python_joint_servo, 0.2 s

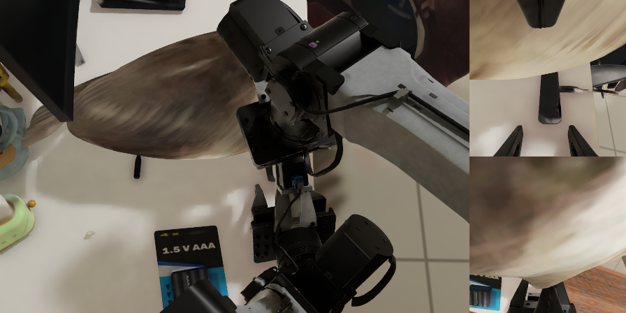R joints 26 107 87 -60 4 17, 358 -72 115, 20 2 -98, 14 -99 1, 0. L joints -59 120 52 21 -50 -36, 330 -68 14, 88 1 -47, -1 -100 -5, 48. Camera 98 34 727, 38 -7 -92, -19 -98 0
right.servo_j([0.447, 1.863, 1.518, -1.042, 0.074, 0.295])
right.gripper.move(0.000)
left.servo_j([-1.028, 2.101, 0.910, 0.372, -0.868, -0.637])
left.gripper.move(0.048)

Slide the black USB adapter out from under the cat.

right.servo_j([0.433, 1.884, 1.513, -0.970, 0.074, 0.281])
left.servo_j([-0.995, 2.133, 0.934, 0.434, -0.828, -0.607])
